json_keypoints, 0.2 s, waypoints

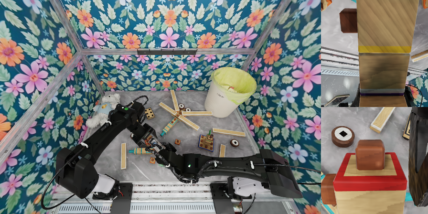R 188 71 159, 68 47 -56, 69 -68 27, 31. L 204 106 186, -22 -57 -79, 70 -66 28, 62. Camera -46 62 799, 62 0 -78, 0 -100 0
{"right": {"points": [106.5, 14.7, 226.3, 170.7, 88.0, 151.9, 205.7, 53.4, 165.5]}, "left": {"points": [230.4, 174.0, 281.2, 232.8, 79.0, 197.4, 175.7, 132.8, 174.5]}}

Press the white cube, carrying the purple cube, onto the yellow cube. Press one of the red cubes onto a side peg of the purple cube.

{"right": {"points": [106.5, 14.1, 225.2, 180.7, 75.6, 153.0, 194.5, 62.3, 158.6]}, "left": {"points": [229.2, 174.5, 283.3, 231.9, 79.2, 199.5, 174.1, 133.9, 176.4]}}
